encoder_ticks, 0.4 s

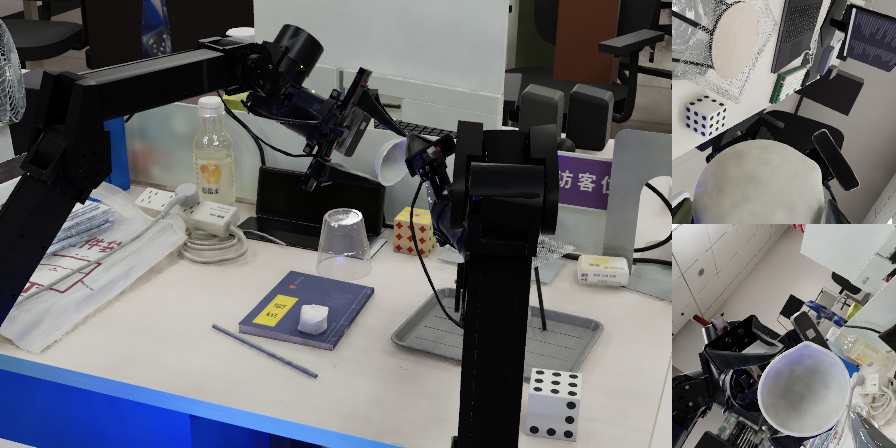R joints 16 98 40 79 -30 71, 413 -113 261, 67 68 29, 51 -15 -85, 87. L joints -25 131 133 -45 57 -68, 453 -55 250, 2 -92 -38, 31 -36 88, 65. Camera -749 -468 699, 85 34 -39, 37 -93 0
2226,3160,2507,2947,1711,2858,87,1763,3535,3564,1539,2692,1275,65

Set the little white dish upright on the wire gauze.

2226,3162,2510,2951,1706,2857,87,1763,3511,3522,1644,2743,1193,59
